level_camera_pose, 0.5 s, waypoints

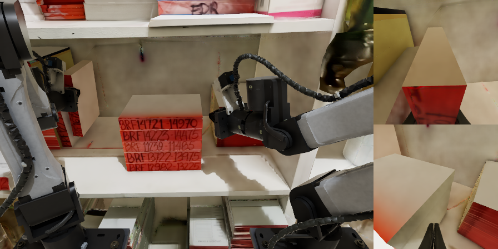R 69 265 520, -51 27 82, 85 -1 53, 3. L -362 238 640, -1 11 99, 100 9 0, 33. Camera 424, 0 49 87, 100 1 0
R517566380449527582585499553003 L409560410499511599600509500033

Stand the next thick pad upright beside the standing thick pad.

R517566380449527582585499553004 L408571406494522597600505505000
